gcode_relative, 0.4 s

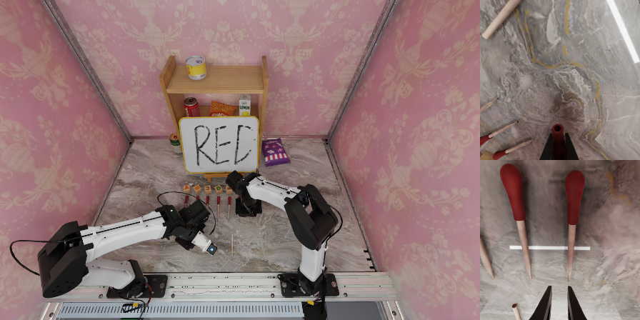R 253 -97 42, 2 -2 -100, 0 -100 2, 16. L 156 102 53, 13 -16 -98, -81 55 -19, 11. Camera -122 -64 874, 63 0 -78, -1 -100 -1

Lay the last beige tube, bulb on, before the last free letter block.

T1 G91 G1 X-43.5 Y24.0 Z-0.6 A0.0 B1.0 C0.6 S21.6
T2 G91 G1 X17.2 Y-3.2 Z12.8 A-7.4 B-6.8 C-4.5 S8.1
